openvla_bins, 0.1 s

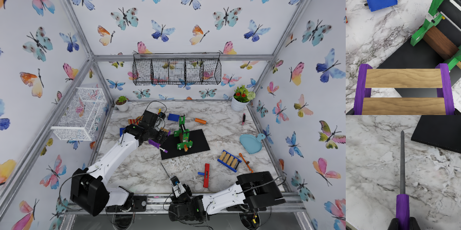R 6 370 765, -44 -22 87, 85 -42 32, 12. L -73 105 807, 31 14 94, 86 38 -34, 83. Camera 881, 0 -63 -78

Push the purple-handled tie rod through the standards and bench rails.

128 128 128 128 129 128 0 128 128 128 128 128 128 113
